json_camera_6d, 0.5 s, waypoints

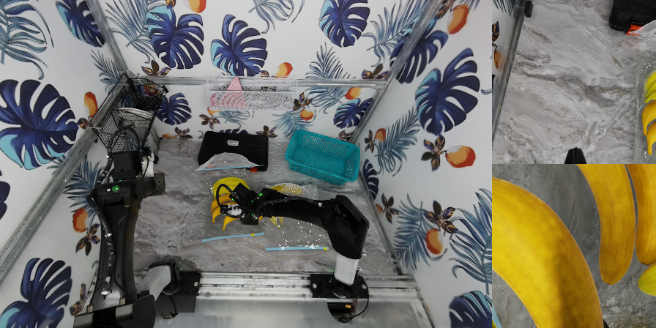R 1 208 856, -20 34 92, 6 -93 36, 32. L -308 65 698, -9 -1 100, 99 -8 9, 0. Camera 878, 2 -63 -78
{"right": {"position": [0.001, 0.208, 0.856], "rotation": [-0.978, -0.123, -0.167, 0.057, -0.933, 0.356], "gripper": 0.032}, "left": {"position": [-0.308, 0.065, 0.698], "rotation": [-0.082, -0.997, -0.016, 0.993, -0.083, 0.090], "gripper": 0.000}}

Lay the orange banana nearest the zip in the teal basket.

{"right": {"position": [0.187, 0.096, 0.828], "rotation": [-0.887, -0.461, 0.041, 0.460, -0.867, 0.195], "gripper": 0.025}, "left": {"position": [-0.308, 0.065, 0.698], "rotation": [-0.082, -0.997, -0.016, 0.993, -0.083, 0.090], "gripper": 0.000}}
